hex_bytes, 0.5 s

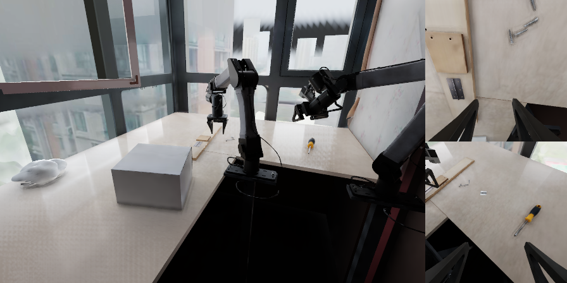R 408 239 923, -20 68 70, 96 0 27, 92. L 29 357 1087, 3 100 3, 98 -2 -19, 58. Camera 446, 0 36 93, 100 0 0

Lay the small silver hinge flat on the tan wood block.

800800800800800800000A53E188857D58FE5B93DF
